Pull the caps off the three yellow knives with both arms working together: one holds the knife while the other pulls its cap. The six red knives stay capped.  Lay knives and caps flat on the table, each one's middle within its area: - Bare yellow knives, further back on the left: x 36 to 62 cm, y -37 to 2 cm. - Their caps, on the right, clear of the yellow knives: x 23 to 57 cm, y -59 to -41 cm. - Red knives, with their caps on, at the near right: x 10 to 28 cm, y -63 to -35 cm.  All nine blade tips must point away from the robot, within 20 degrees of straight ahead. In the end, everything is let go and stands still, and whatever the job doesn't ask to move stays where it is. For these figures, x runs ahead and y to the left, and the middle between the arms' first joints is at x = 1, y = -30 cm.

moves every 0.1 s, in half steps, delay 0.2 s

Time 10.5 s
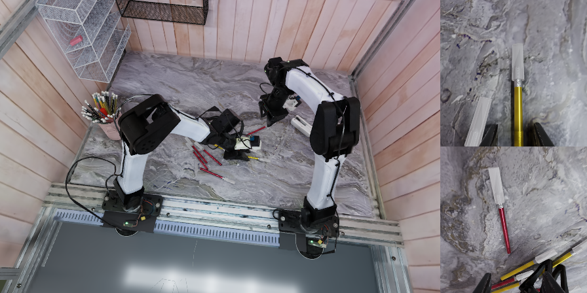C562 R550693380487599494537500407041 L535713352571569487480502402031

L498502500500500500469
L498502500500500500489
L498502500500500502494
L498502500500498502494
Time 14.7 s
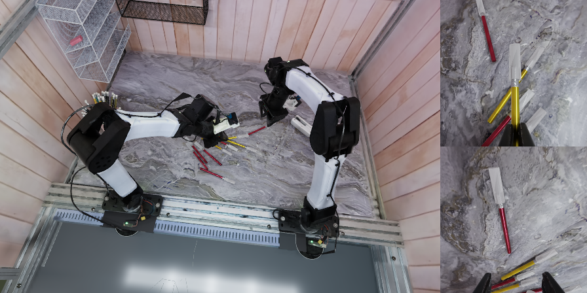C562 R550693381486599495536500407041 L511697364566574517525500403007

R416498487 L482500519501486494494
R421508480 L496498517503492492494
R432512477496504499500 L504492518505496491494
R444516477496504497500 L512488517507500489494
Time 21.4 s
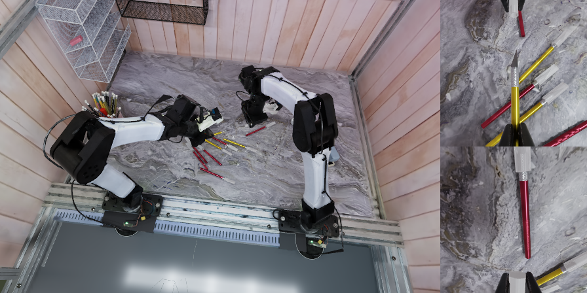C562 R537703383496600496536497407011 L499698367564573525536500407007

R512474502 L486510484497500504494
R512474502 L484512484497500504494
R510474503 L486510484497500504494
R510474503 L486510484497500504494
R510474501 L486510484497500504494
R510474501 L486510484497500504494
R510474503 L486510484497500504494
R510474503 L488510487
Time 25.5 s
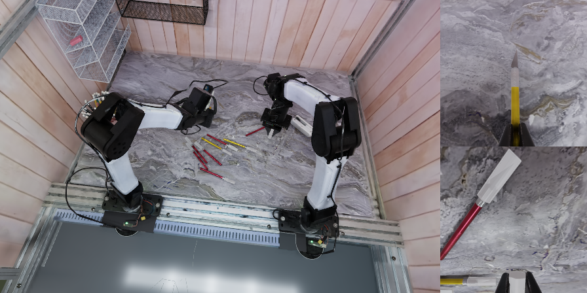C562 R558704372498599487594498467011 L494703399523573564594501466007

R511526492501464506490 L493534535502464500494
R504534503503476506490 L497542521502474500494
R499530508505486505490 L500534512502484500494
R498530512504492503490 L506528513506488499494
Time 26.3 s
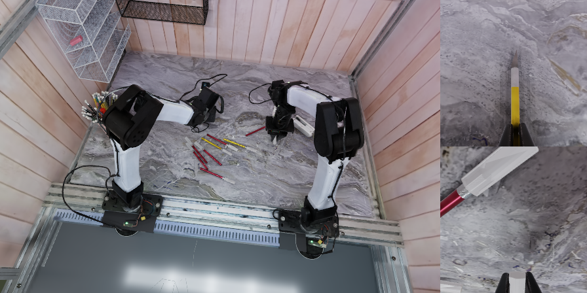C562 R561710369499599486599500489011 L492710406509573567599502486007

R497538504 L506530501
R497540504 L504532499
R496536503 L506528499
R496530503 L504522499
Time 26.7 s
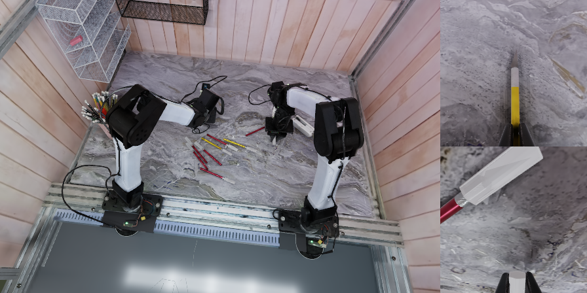C562 R561712370499599487599500489011 L492713406509573568599501486007

R498524502 L506516499
R498522502 L504516499
R498522500 L504516499
R498522500 L504516499
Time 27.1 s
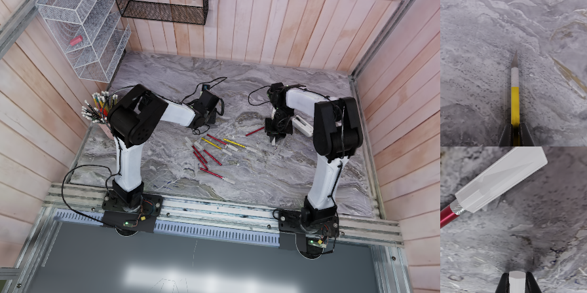C562 R561713370498599487599500489011 L492713406509573568599501486007

R498522500 L504516499
R498522500 L504516499
R498522500 L504516497
R498522500 L501514496
R498518500 L499512494
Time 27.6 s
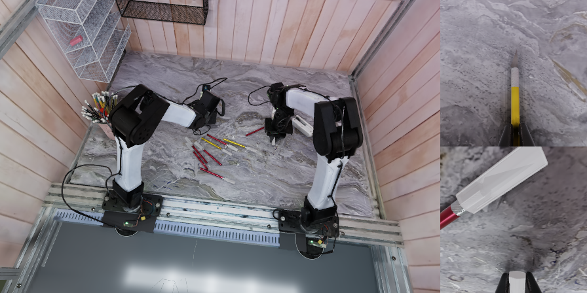C562 R561714370498599487599500489011 L493714407508571570599501488007

R498510500 L499514494
R498510500 L499514494
R498510500 L499514494
R498510500 L499514494
R498510500 L499514494
R498510500 L499512494
R498502500 L499506492494502501494
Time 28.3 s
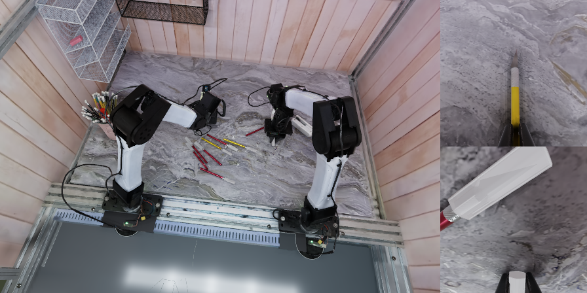C562 R561715370499599486599500489011 L493713407507570571599501489007

R498496500 L497498492494502501494
R498494500498500502514 L497498492494502501514
R498494500498500502508 L497496492494502501508
R498490500498502502513 L497494492494502501512
R496488501498502502505 L497490492494502503505
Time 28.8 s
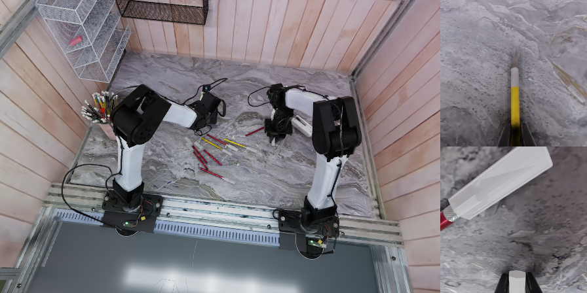C562 R561715370498599486599500489020 L493714407507570571599501489017

R496478501 L497482492
R496470503 L499474492
R495448505 L499450494
R495430505502504502500 L499428494
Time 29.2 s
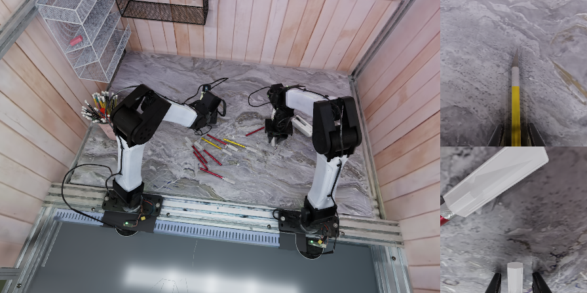C562 R561714370499599485599500489024 L493713407506572570599502489021

R489426510504514501500 L497400496497506496500
R485428510504524501500 L501374504499510494500
R480438513506534501500 L495366505495518495500
R478448515508540501500 L486370502490526497500
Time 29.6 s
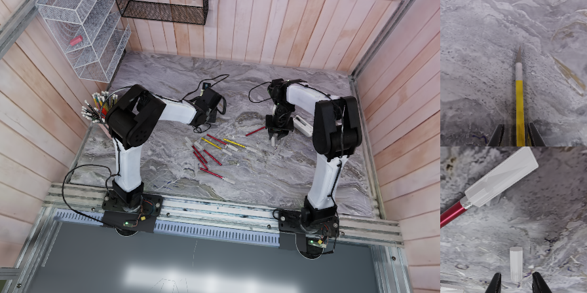C562 R561708371499599485599499486024 L492706405506575566599503487021

R477458511508540501500 L475394497486526500500
R472460514508540501511 L472402490482530504500
R468460518510542501511 L474402483480536505500
R470460520510538503506 L478402483482536504500
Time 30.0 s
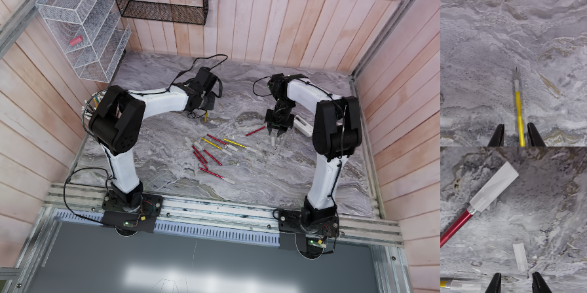C562 R560705373498599487595497468029 L490691407512578561598501479021

R470464520510542501500 L473392481484536504500
R470466520508544501500 L473388477484538504500
R472468518508540501500 L477402477486534504500
R470470520508544501500 L477416477488530504500
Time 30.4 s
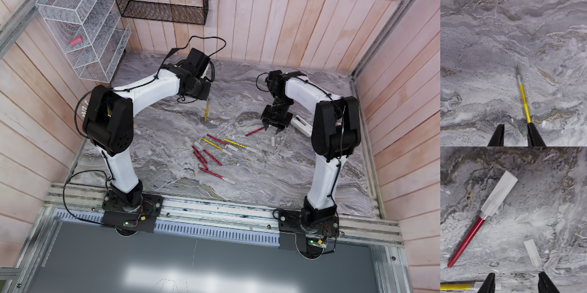C562 R557702376497600491587498451034 L487679407518584550594501465021

R468474520506548499500 L480436472488526504500
R465474525506554497500 L485456478490520503500
R465476527506558497500 L490472483494514501500
R469482522503558496500 L494486489496510501500
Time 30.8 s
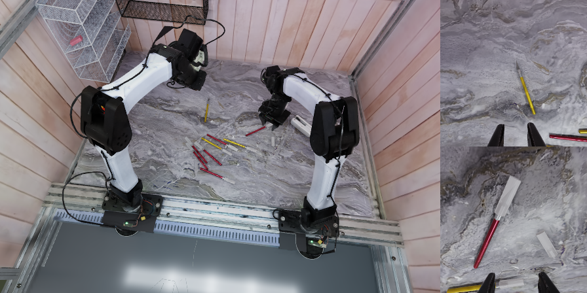C562 R553699380496600496575500434034 L485669406521587544590501456021

R474486520503556494500 L495488493500508500500
R482488513503542494500 L496484499502506498500
R487498508501532494500 L498478502503504496500
R493504505501524496500 L498478502503504496500
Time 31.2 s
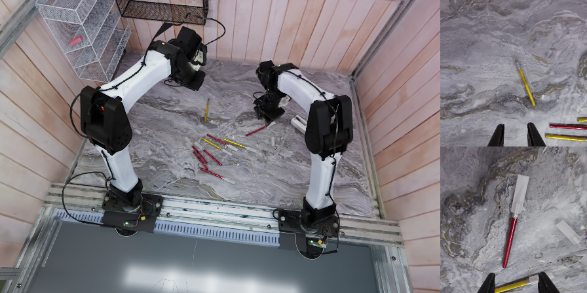C562 R549698383497600499557501418034 L484670404520589541588501453021

R493508507501518496500 L498478502503504496500
R493506507501514496500 L499478504505504495500
R491508507504510497500 L499478504505504495500
R491512507504506497500 L499478504505504495500
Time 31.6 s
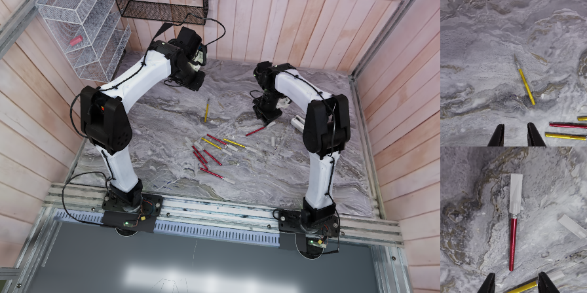C562 R548699383498600498549499413034 L484670404521589540588501453021

R493512507 L499478504505504495500
R494512503 L499478504505504495500
R496508499 L499478504505504495500
R496506499 L499478504505502495500
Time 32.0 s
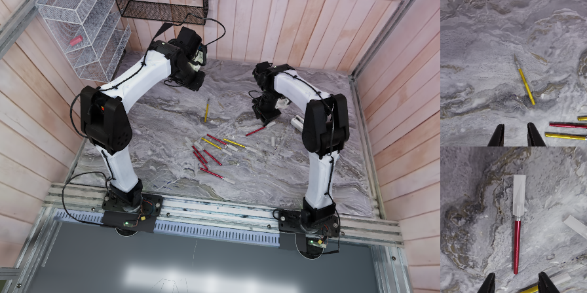C562 R548701384498600499547500412034 L484670404521589540588501453021

R496504499 L499478504506502497500
R496502499 L500478502506502497500
R496502499 L500478502506500497500
R496502499 L500480502506500497500
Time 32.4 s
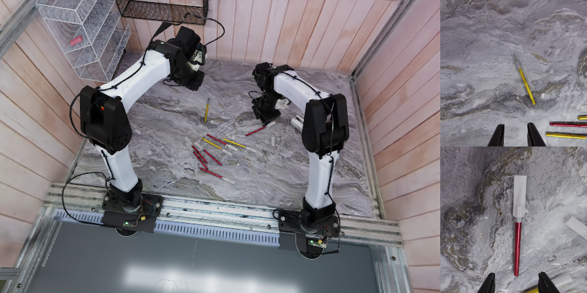C562 R548701384498600499547500412034 L484670404521589540588501452021

R496502499 L500480502506500497500
R496502499 L500480502506500497500
R496502499 L500480502
L500480502506500497500
L500480502
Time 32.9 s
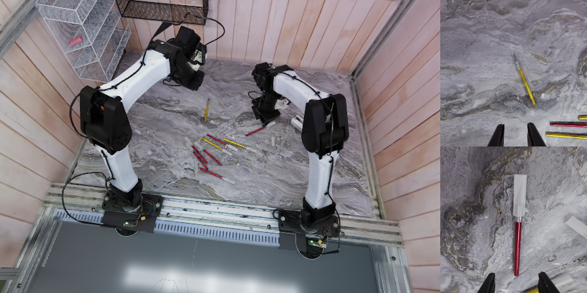C562 R548701384498600499547500412034 L484670404522589540588501452021

L500480502
L500482502
L500490502
hold
hold
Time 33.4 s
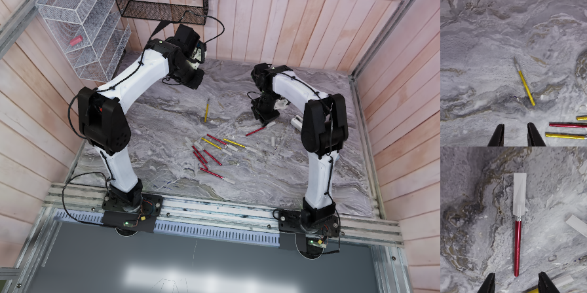C562 R547701384499600499547500412034 L484667404523588542588501452021

hold
R500506500
R498512500
R498516500
R498520498
R498520498500502500500
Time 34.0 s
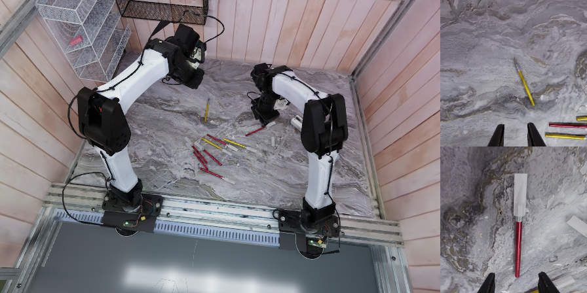C562 R547702384499600500546500411034 L484667404523588542588501452021

R496518501
R496518501
R496518503
R496518501
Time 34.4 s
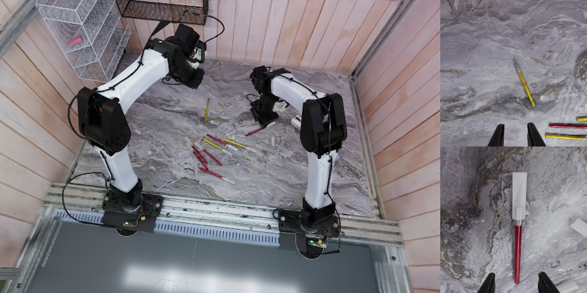C562 R547705384500600499546500411034 L484667405523588542588501452021

R496518501
R496520501
R496518501500502500500
R498520500
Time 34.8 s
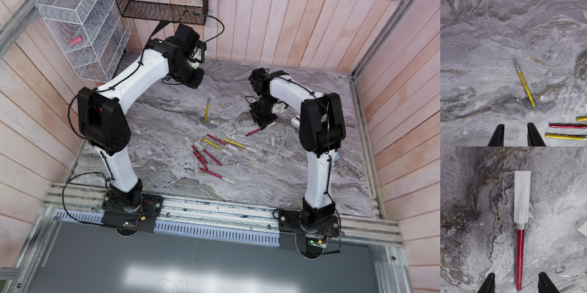C562 R546707384500600499546500411034 L484667405523588542588501452021

R498520500
R498518498
R498518500
R498518500
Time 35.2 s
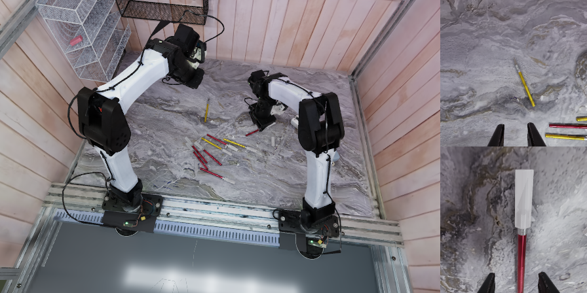C562 R546710384500600499545499411034 L484667405523588542588501452021

R500520500
R500522498
R500522498
R500520500
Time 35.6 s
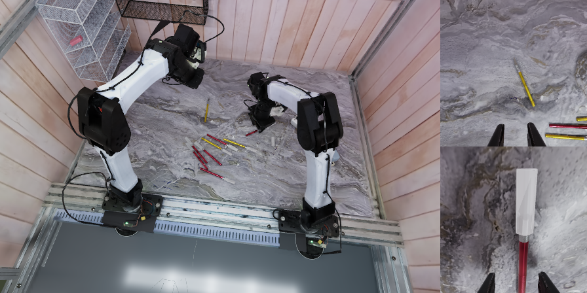C562 R546713384500600499545499411034 L484667405523588542588501452021

R500520502
R498520502
R500522500
R500500500
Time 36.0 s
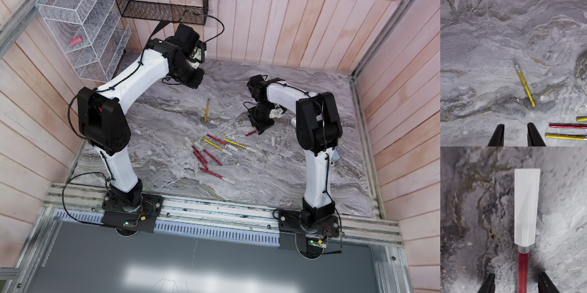C562 R546715384500600499545499411034 L484667405523588542588501452021

R500500500
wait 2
R499500504502500500466
R499500504502500500466
R500500500500500500485
R500500500500500500494
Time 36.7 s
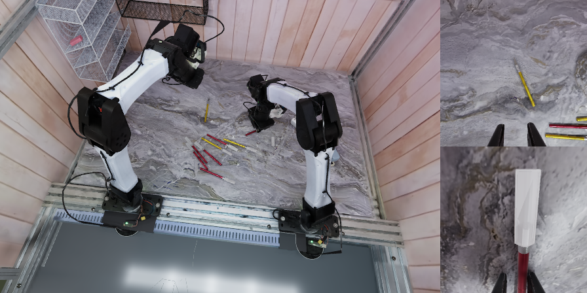C562 R546715385500600500545500410007 L484667405523588542588501452021

R500500500500500500494
R500500500500500500494
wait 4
R500490500
R500482500
R500458500
R500434500
R503420494502494502494
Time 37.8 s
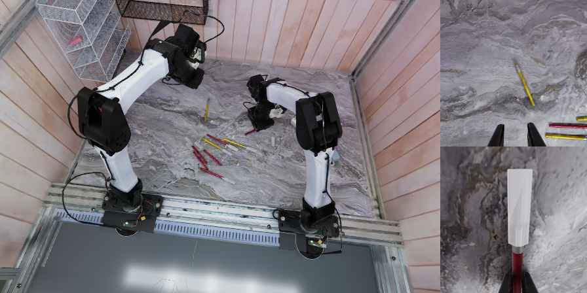C562 R546714384500600499545499410007 L484667404523588542588501452021

R510416481502490502494
R526430452500476502494
R535440433502464502494
R545460417502454502494
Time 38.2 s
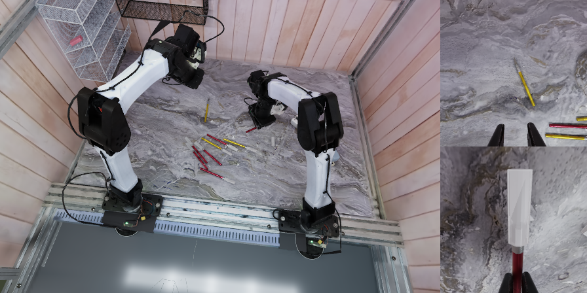C562 R547707383500600499547499412007 L484667404523588542588501452021

R545476417503450504494
R536480449507460505494
R534482455509458505494
R534484453511456507494
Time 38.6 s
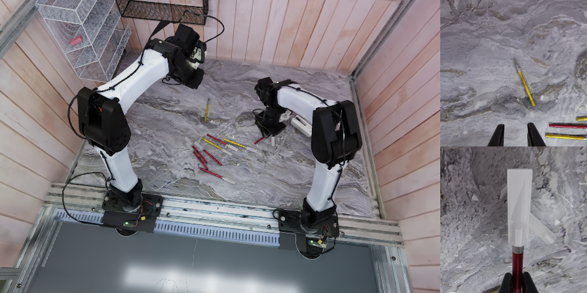C562 R554705367501600495564495424007 L484667404523588542588501452021

R531484458509460505494
R532482455511458505494
R534486453511456507494
R532488453509462505494
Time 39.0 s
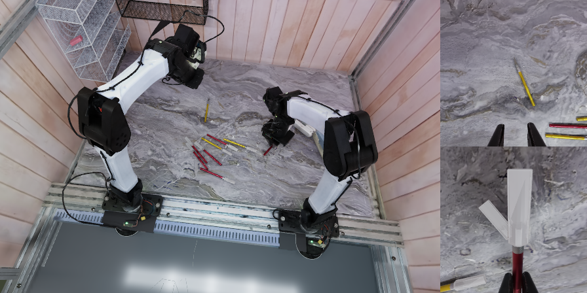C562 R558705359501600496577497437007 L484667404523588542588501452021

R534488451509460505494
R534490451509454505494
R530492454507460505494
R532492449506458503494
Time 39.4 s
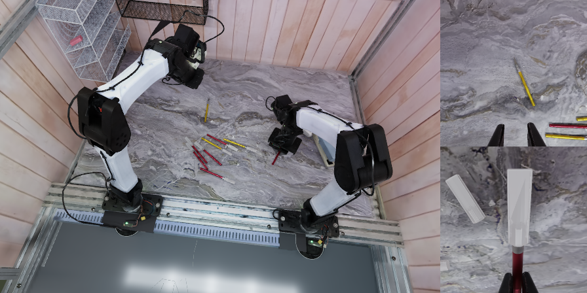C562 R564705349500600496588498453007 L484667404523588542588501452021

R533494445506454503494
R532494449506460503494
R532498449506460503494
R528504452504462503494
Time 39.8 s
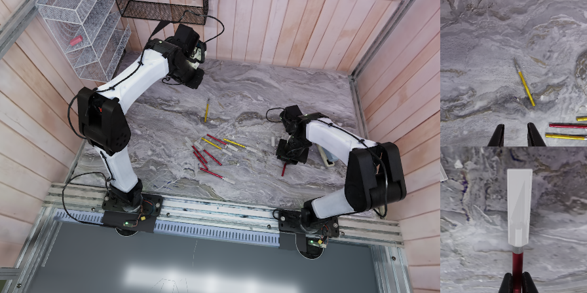C562 R569706339500600497595499470007 L484667404523588542588501452021

R523506459503468504494
R515516476504476503494
R507524489504482503494
R503524494504488503494
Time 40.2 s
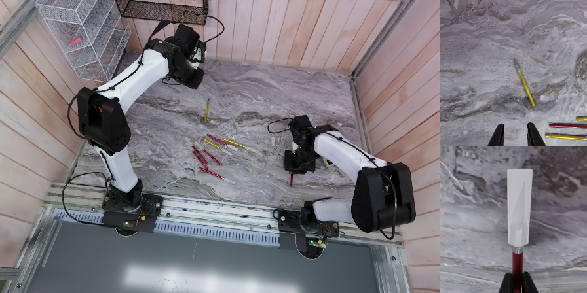C562 R573707333500600497599499484007 L484667404523588542588501452021

R501522504506492503494
R499520510509494505494
R499520510506496503494
R499520508506498503494
